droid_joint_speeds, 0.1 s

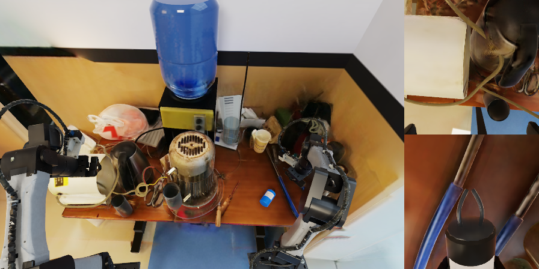R joints -27 100 73 -55 -2 -57, 311 -465 78, 15 -3 -99, 49 -87 10, 34. L joints 12 76 97 -83 5 12, 275 351 301, 48 0 -88, -2 -100 -2, 93. Camera -124 -32 879, 67 -3 -74, -7 -100 -1

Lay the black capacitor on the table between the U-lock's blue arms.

[-0.01, 0.06, -0.19, 0.27, -0.01, -0.03, 1.00, 0.00, 0.00, 0.00, 0.00, 0.00, 0.00, 0.00]
